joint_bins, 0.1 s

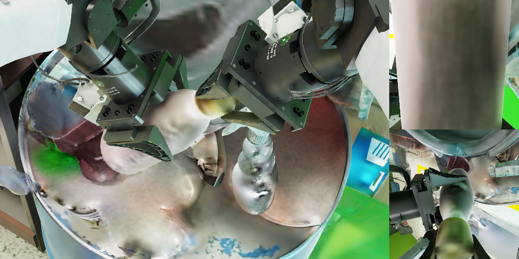R joints 22 86 90 -73 -28 35, 268 -36 310, 12 56 -82, -9 -82 -57, 37. L joints -21 94 75 -54 36 -108, 292 11 210, 1 -63 -78, 99 -12 11, 75. Camera -116 -36 784, 58 3 -81, 18 -98 10

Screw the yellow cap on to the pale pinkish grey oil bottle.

128 128 129 129 128 129 0 128 128 128 128 129 129 97
